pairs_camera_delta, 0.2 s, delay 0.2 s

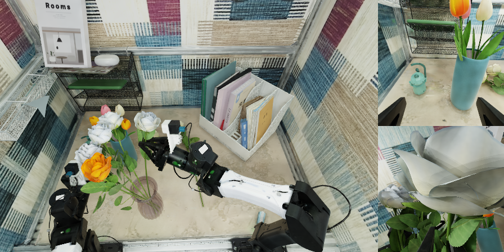R -138 51 614, -92 -40 4, 24 -47 85, 20. L -375 153 761, -5 -71 70, 100 -4 3, 92. Camera 886, 0 -63 -78

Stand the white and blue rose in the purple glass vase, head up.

R: position x=+12 y=+3 z=-5 rotation rx=+0.0 ry=-0.1 rz=-0.1 grip=+1 | L: position x=+0 y=+0 z=+0 rotation rx=+0.0 ry=+0.0 rz=+0.1
